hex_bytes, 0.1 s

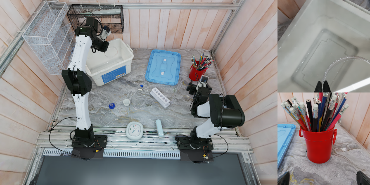R 379 779 538, 31 21 93, 95 -2 -31, 92. L -225 652 725, 20 85 48, 89 5 -45, 3. Camera 880, -1 86 52, 100 1 0

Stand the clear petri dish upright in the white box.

8008008008008008000007848268D98077DD7D3FFF
